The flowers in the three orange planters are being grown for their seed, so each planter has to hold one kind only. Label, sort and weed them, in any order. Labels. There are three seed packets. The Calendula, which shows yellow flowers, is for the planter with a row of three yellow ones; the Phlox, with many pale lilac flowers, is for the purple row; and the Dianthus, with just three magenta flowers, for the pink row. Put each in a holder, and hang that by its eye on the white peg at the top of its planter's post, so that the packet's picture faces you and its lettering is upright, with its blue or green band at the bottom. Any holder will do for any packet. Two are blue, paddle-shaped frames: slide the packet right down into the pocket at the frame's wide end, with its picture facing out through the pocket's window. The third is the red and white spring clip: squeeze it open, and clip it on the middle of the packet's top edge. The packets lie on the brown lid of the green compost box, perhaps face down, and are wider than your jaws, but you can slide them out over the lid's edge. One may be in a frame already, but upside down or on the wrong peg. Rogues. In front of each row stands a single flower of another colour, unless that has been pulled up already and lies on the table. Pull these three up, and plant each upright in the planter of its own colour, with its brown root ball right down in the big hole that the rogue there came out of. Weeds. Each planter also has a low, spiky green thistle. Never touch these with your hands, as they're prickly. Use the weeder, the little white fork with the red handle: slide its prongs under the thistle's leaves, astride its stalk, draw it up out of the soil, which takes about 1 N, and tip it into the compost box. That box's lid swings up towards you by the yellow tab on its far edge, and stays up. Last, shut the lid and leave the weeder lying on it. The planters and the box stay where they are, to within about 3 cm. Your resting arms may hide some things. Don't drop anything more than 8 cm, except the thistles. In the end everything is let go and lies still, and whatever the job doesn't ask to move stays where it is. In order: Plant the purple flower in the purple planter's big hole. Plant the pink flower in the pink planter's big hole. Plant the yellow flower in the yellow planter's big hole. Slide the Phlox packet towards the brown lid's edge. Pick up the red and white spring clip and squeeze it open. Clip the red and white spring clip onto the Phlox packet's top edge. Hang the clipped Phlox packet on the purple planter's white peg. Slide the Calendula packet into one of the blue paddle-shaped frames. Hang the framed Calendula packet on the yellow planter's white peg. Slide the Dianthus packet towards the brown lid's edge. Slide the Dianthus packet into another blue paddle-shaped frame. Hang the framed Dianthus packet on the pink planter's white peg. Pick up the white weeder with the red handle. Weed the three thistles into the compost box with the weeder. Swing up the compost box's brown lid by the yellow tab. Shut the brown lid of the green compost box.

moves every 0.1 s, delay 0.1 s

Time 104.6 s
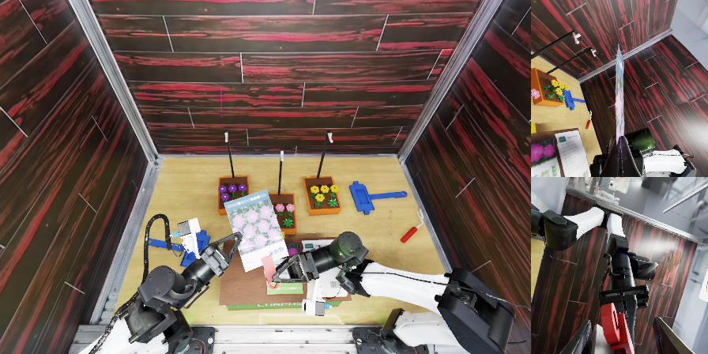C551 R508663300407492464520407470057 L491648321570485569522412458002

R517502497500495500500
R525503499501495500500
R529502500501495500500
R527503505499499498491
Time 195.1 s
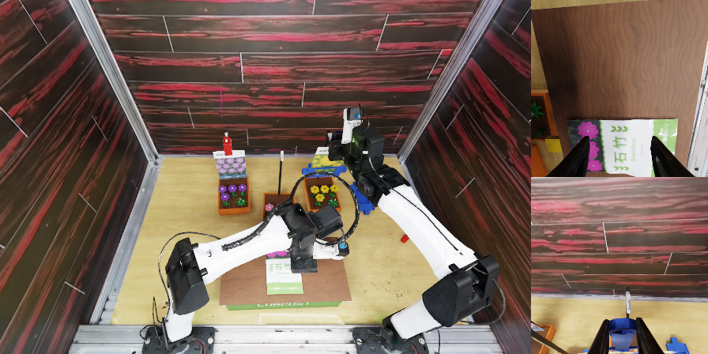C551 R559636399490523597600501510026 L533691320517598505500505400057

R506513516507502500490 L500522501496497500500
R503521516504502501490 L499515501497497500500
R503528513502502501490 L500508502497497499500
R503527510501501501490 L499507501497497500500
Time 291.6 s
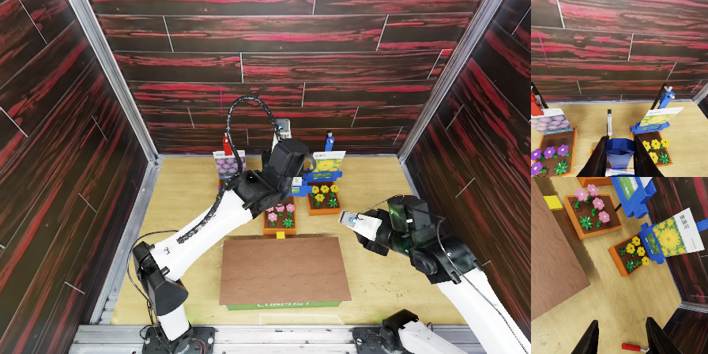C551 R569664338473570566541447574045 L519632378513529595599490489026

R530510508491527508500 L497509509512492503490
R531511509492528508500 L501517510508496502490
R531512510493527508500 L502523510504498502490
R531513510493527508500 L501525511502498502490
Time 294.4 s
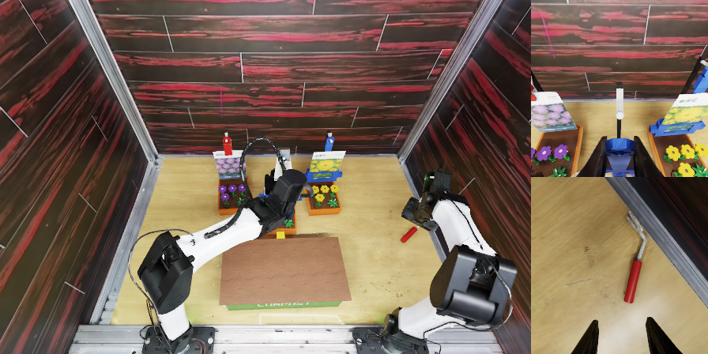C551 R632701362524592532578501437045 L519659384504524597600498496026

R525532506498518501500 L500498499
R519530503497513500500 L500498499
R516527501497510500500 L500498499
R514524500496508500500
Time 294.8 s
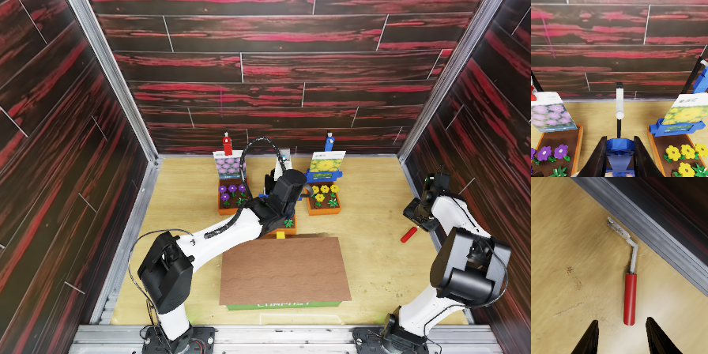C551 R637710365525593527567504426045 L519659384504524597600498496026

R512517497497507499500
R510516496496505499500
R508515495496504498500
R508518494495504499500
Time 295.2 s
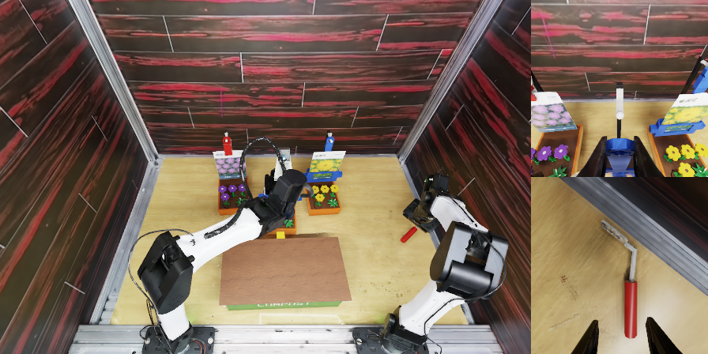C551 R639713366526593527564504423045 L519659384504524597600498496026

R507519492495504499500
R507520491494503499500
R507521490494503499500
R506521489494503499500
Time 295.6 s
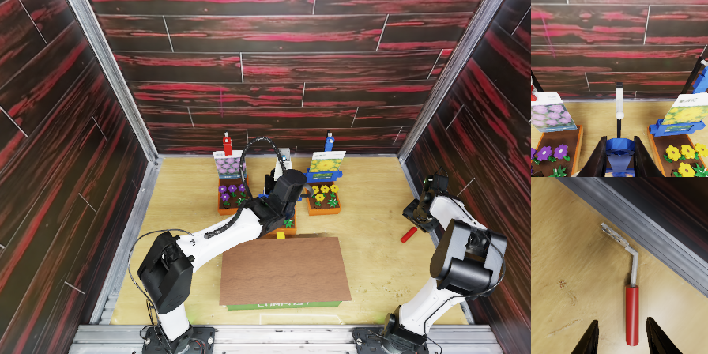C551 R640715367526593527564504423045 L519659384504524597600498496026

R505519488494503500500
R504516488494503499500
R504514489494503499500
R503514489494503499500
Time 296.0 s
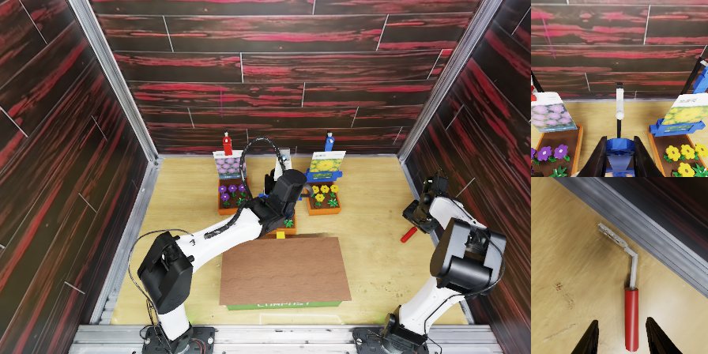C551 R641716367526593527564504423045 L518658384504524597600498496026

R503514488494503500500
R503513489494502500500
R502508492496502500500
R501503495
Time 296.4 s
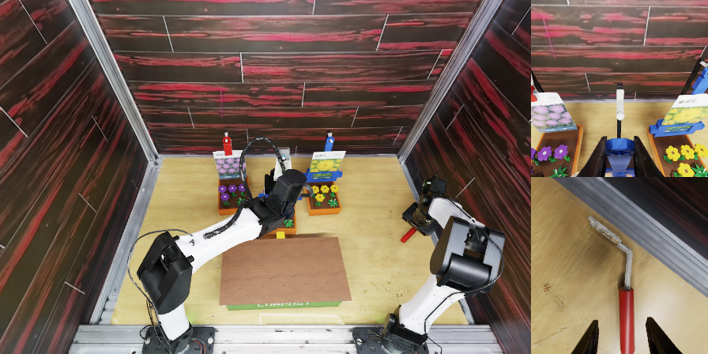C551 R641719366527594523562501422045 L518658384504524597600498496026

R500501497
R499501498
R499500498
hold
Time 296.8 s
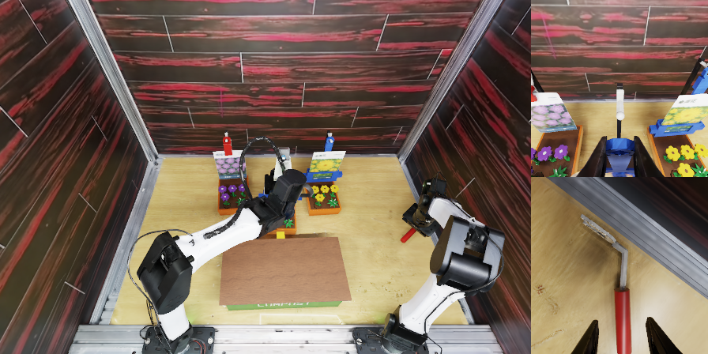C551 R642720365527594521562500421045 L518658384504524597600498496026

hold
hold
hold
hold
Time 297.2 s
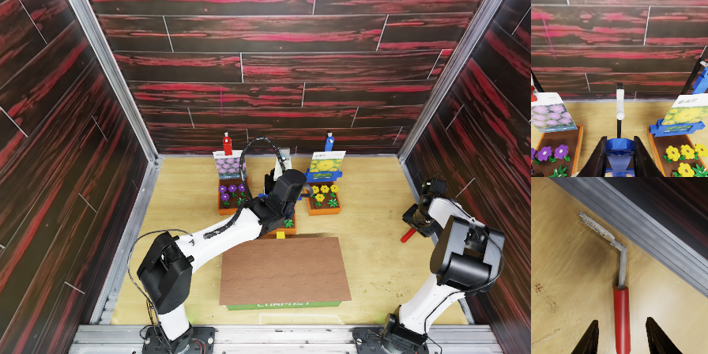C551 R641720364527594521562500421045 L518658384504524597600498496026

R502507502 L500500503498499500490
R503514503500499499500 L500499505497499500490
R503514503 L501498505497500500490
R503515504 L502499507497500500490
R505511506 L501505508496499500490
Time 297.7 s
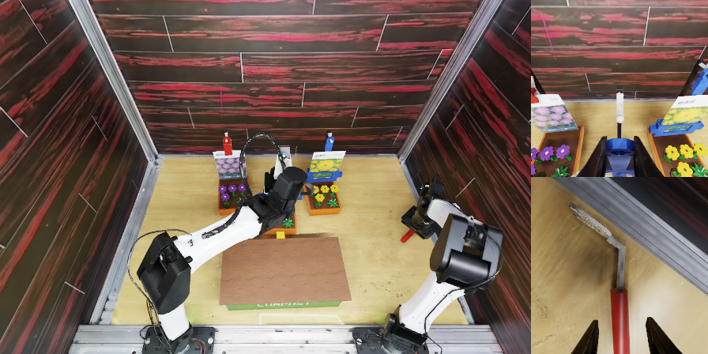C551 R641723364526595519561499421045 L518656384505525597600499496026

R505510507 L501506509496499500490
R505510506501499498500 L502509510496499500490
R504508506 L503512509496499501490
R504507506 L503514509495499502490
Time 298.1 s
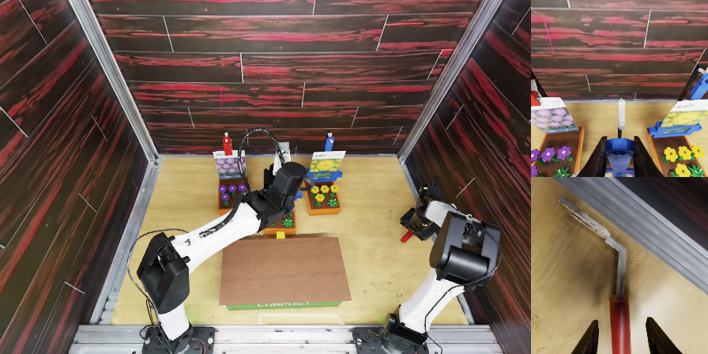C551 R642727364526595519561498421045 L518654385504527596600498496026

R504507506501498498500 L503513510494500502490
R504508506501498497500 L503512511494500501490
R504507505 L502512510495499501490
R503504503 L503513508496499501490
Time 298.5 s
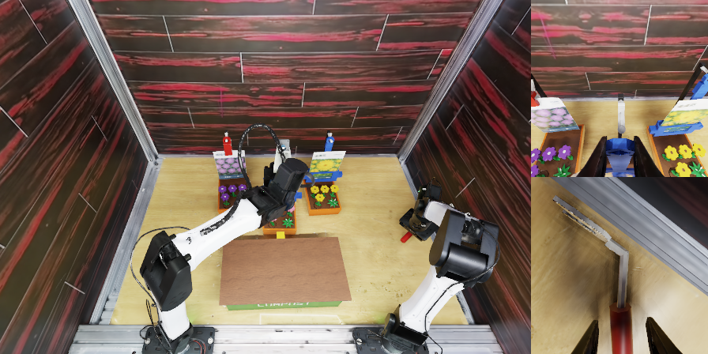C551 R643729365527594519561498421045 L518654386505530595600498496026

R503501504 L503515507497499501490
R502500504 L503514507
R502500504 L503512507
R502500503 L503512507
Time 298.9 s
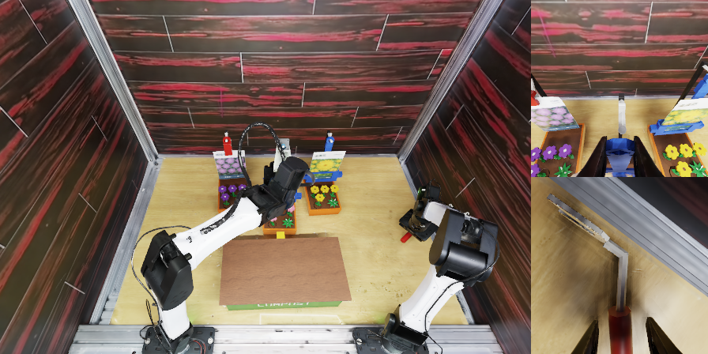C551 R643730365528594519561498421045 L518654386504531595600499496026

R501501503 L503510506
R501501502 L502505503
hold
L500497500
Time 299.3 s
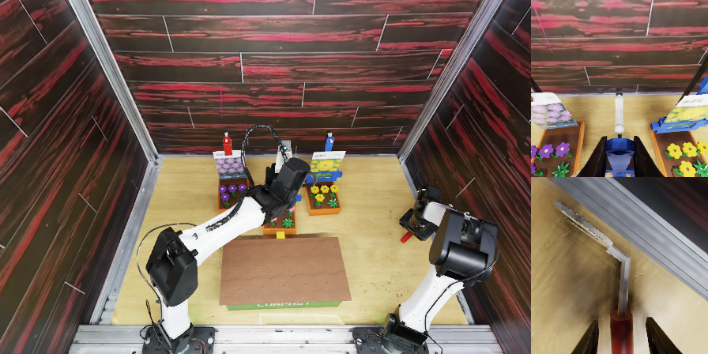C551 R644730366529594520562497422045 L519658387503533594600500497026

L499497500
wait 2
L499499501
L499498502
L499498504
L499499505
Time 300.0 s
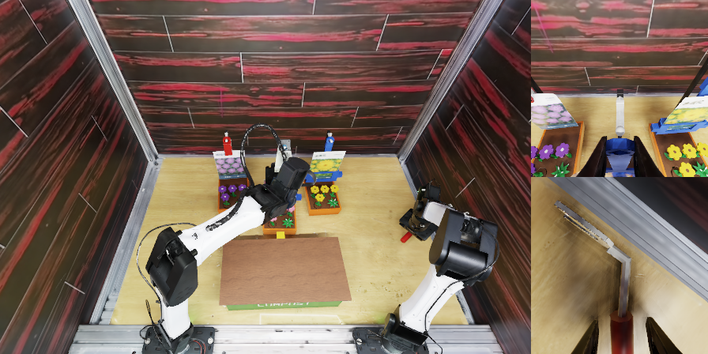C551 R644730366529594520562497422045 L518658388503533594600499497026

L500499506500499500490
L501501507
L503502508500499500490
L501504509
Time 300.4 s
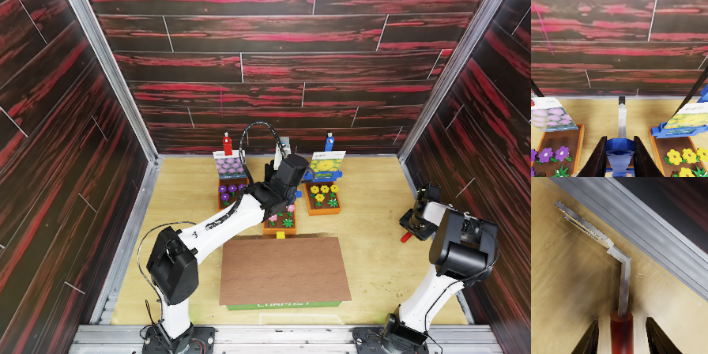C551 R644730366529594520562497422045 L518656389503532595600498498026

L500503509
L500502509500498500490
L501502509
L501502507
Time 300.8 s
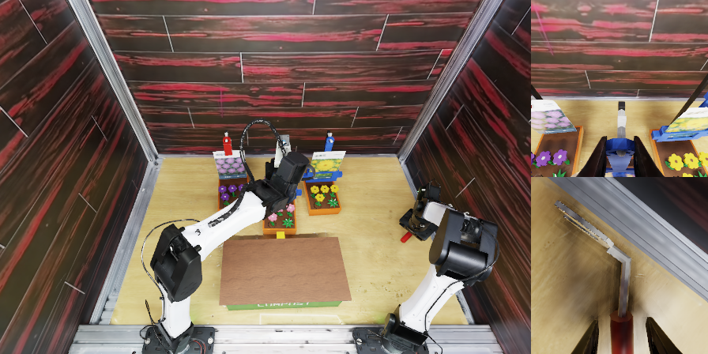C551 R644730366529594520562497422045 L519657392502532595600498499026

L500506506
L500509505
L500508504
L501507503
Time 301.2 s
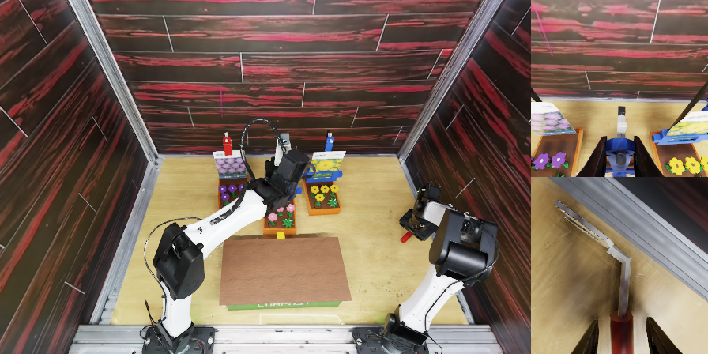C551 R644730366529594520562497422045 L518657393501532595600498500026

L501506502
L502505502
L501505502
L501504501
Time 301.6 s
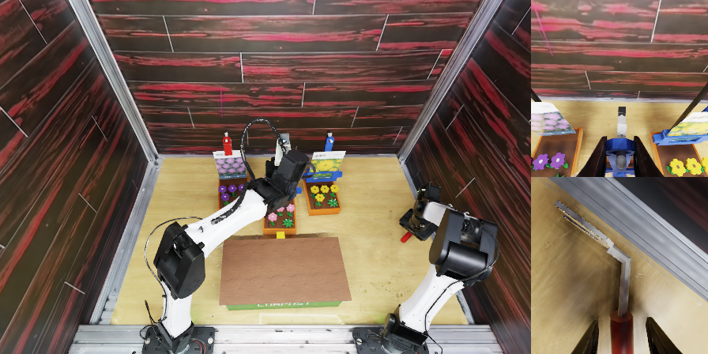C551 R644730366529594520562497422045 L519658394501532595600498500026

L500502500
hold
hold
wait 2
R500500500500500500463 L499502500500499501521
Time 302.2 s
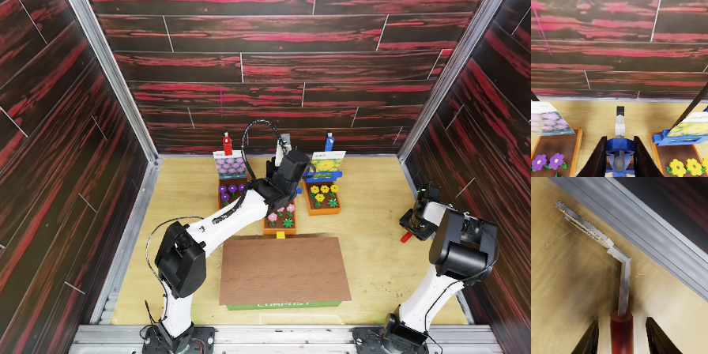C551 R644730366529594520562497422045 L519658394501532595600498500026

R499500500500500500463 L499502500500499501521
R499500500500500500482 L499502500499499501515
R500500500500500500490 L499503499
R500500499500501500490 L500503499
